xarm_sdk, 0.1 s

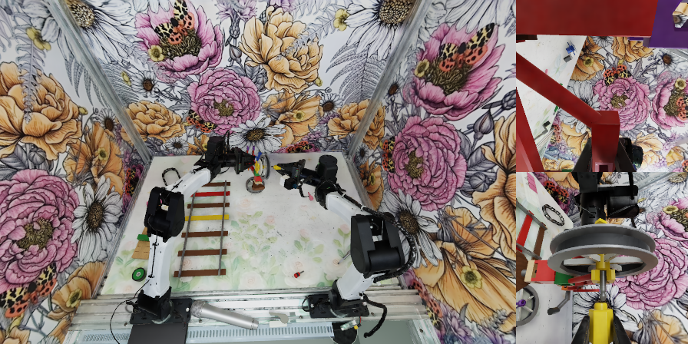R 433 -123 260, 47 88 -9, 40 -12 91, 19. L 517 -30 218, 21 -95 -21, 39 -12 91, 16. Camera -98 -26 885, 63 -1 -77, -3 -100 0
right.set_servo_cartesian([432.6, -122.6, 260.2, 95.7, -24.1, 149.6])
right.set_gripper_position(171)
left.set_servo_cartesian([516.7, -30.2, 217.7, 103.2, 20.3, 16.8])
left.set_gripper_position(146)

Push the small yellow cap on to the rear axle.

right.set_servo_cartesian([432.4, -116.9, 262.0, 95.7, -24.1, 148.9])
right.set_gripper_position(0)
left.set_servo_cartesian([516.6, -30.2, 217.8, 103.2, 20.3, 16.8])
left.set_gripper_position(0)
